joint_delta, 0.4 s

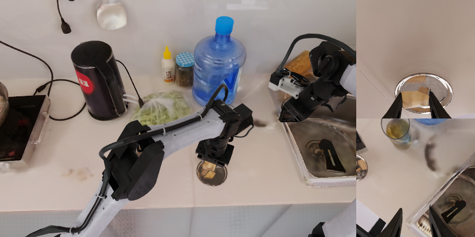R joints -4 96 88 -68 -13 -44, 355 -293 173, 25 22 -94, 67 -74 0, 37. L joints -55 139 122 -72 -3 -30, 281 -73 35, 7 1 -100, -41 -91 -4, 37. Camera -103 43 725, 64 -2 -77, -3 -100 0

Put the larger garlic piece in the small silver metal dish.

R500500500500500500501 L496492511506515499494
